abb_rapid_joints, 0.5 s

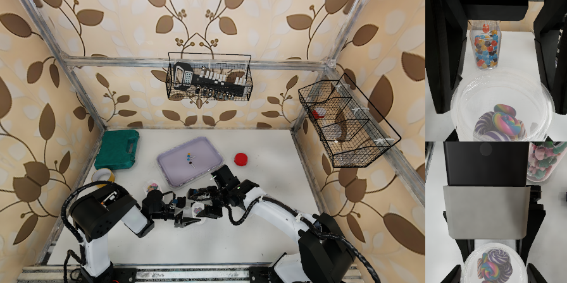R joints 37 85 54 -30 -34 -44, 214 -19 122, -2 69 -72, 100 2 -1, 54. L joints -36 114 24 73 52 12, 214 -13 72, 2 -99 -17, -100 -2 1, 55. Camera -61 -50 850, 64 -3 -77, -1 -100 2
T_ROB_R: MoveAbsJ [37.4,84.9,54.4,-30.0,-33.7,-43.9], vmax, fine, tool0;
T_ROB_R: g_MoveTo 54.5;
T_ROB_L: MoveAbsJ [-35.7,113.6,24.0,73.1,51.9,12.2], vmax, fine, tool0;
T_ROB_L: g_MoveTo 55.2;

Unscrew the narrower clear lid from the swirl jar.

T_ROB_R: MoveAbsJ [33.0,103.4,76.2,-63.1,-45.5,-88.2], vmax, fine, tool0;
T_ROB_R: g_MoveTo 37.6;
T_ROB_L: MoveAbsJ [-35.7,113.7,23.8,73.4,52.2,12.1], vmax, fine, tool0;
T_ROB_L: g_MoveTo 38.0;
